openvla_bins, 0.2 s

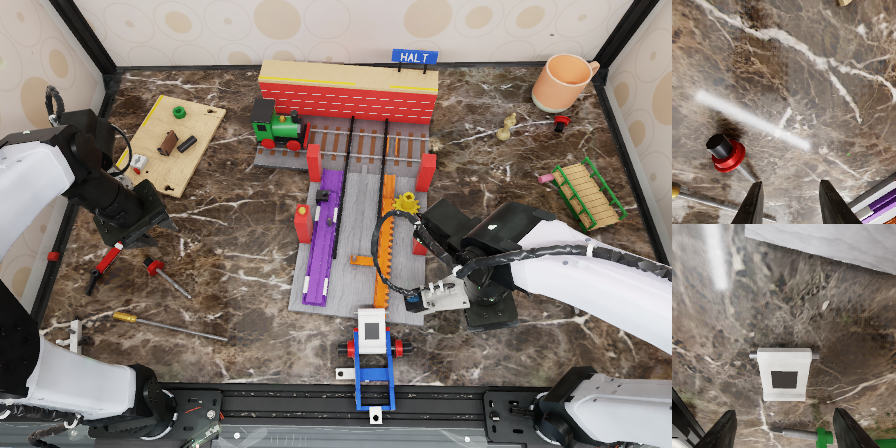R 234 123 643, 30 40 87, -10 -89 44, 65. L -301 15 691, 21 41 89, 79 -61 10, 38. Camera 702, -3 -43 -90

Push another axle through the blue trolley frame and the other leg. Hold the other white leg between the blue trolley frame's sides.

128 128 128 128 128 128 179 120 130 129 124 120 120 105
